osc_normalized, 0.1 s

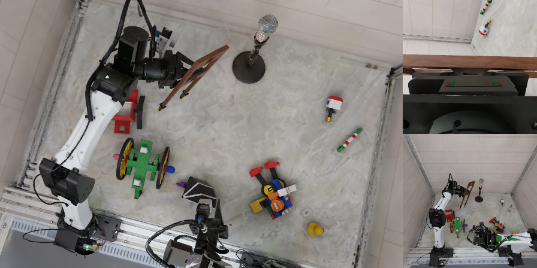R 175 -68 161, 87 2 -49, -16 95 -25, 27. L 502 68 292, 28 -89 -37, -23 31 -92, 34. Camera 236 -15 1139, 13 3 -99, 24 -97 0

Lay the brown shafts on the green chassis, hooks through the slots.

[0.073, 0.033, 0.033, 0.149, 0.069, -0.029, 0.39, -0.003, 0.003, 0.049, -0.049, 0.091, 0.061, 0.53]
